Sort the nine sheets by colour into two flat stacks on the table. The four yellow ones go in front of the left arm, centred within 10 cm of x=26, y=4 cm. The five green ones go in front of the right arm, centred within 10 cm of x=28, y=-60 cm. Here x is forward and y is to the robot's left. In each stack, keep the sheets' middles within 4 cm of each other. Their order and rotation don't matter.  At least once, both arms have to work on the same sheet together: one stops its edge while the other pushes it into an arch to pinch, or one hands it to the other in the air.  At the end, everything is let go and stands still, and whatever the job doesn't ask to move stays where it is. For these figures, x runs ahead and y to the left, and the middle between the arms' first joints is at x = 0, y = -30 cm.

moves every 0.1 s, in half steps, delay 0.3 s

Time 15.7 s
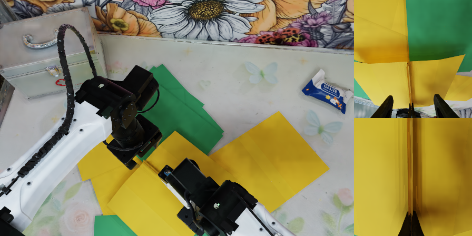C567 R514675265487598512565499576003 L486663291520597488565496576057

R494492504 L498504494
R496494502 L500504498
R498494502 L500504498
R500494502 L500504500
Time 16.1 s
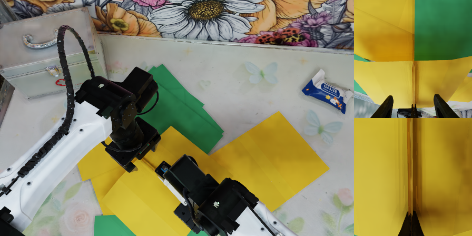C567 R512673266484598514564500576003 L485663289518597485564500577057

R500496502
R500496502
R500496500
R500496500
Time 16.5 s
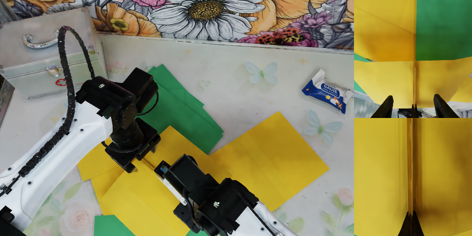C567 R512672267483598514564500577003 L485663289518597484564501577057

hold
hold
hold
hold
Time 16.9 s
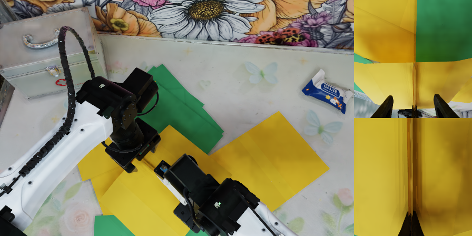C567 R511672267482597515564500577003 L484663289518597484564501577057

L506514498
L511526491
L517540489
L522544492
L518536501
L515528507506496498500
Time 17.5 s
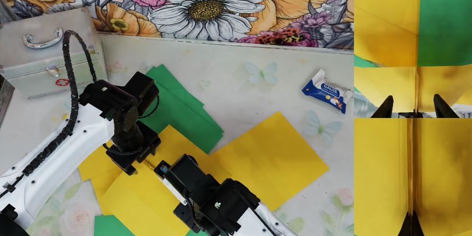C567 R511672267482597515564500577003 L485667287517597482564503577057

L511512511506496498492
R496500504 L509508513506496498492
R496500504 L503506512504496500478
R494498504 L501506508504498500482
